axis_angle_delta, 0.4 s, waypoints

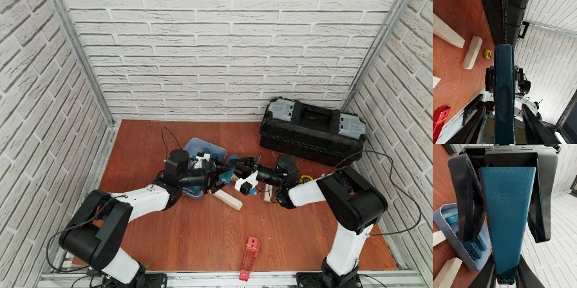R 347 -7 185, 35 94 0, 28 -11 95, 25. L 298 9 201, 23 -96 -18, 28 -12 95, 56. Camera -137 61 877, 64 -2 -77, -1 -100 1

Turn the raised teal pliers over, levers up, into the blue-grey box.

right position: 0.0 0.0 0.0; rotation: -0.77 0.61 0.20 0.3; gripper: 0.0
left position: 0.7 -0.3 -0.2; rotation: -0.08 0.50 0.86 1.6; gripper: 1.6
